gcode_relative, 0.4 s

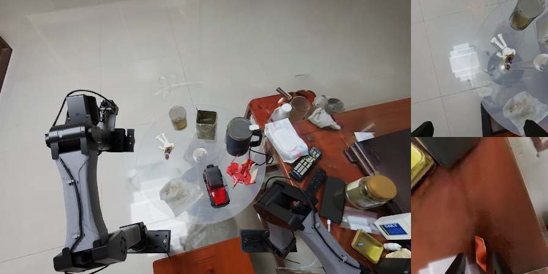R -125 -454 98, 0 -54 -84, -100 4 -3, 29. L 276 283 299, 44 -1 -90, 0 -100 1, 92. Camera -41 16 898, 48 -2 -87, -1 -100 2

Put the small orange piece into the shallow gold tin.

T1 G91 G1 X1.0 Y1.1 Z-9.4 A0.0 B0.0 C0.0 S29.5
